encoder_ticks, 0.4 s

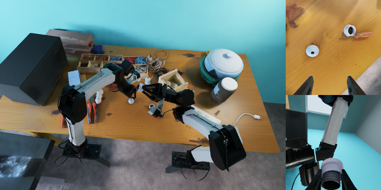R joints 29 79 39 65 -54 -80, 239 -18 351, 6 97 25, -20 -23 95, 32. L joints -30 110 95 -65 18 5, 324 61 138, -1 -35 -94, -60 -75 28, 55. Camera -133 -33 935, 50 3 -86, 8 -100 2
2384,2947,2490,2787,1431,1137,32,1703,3304,3128,1313,2253,2101,55

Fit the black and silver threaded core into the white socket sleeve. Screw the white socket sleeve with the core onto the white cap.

2388,2947,2490,2787,1430,1137,27,1674,3412,3191,1284,2110,2066,56
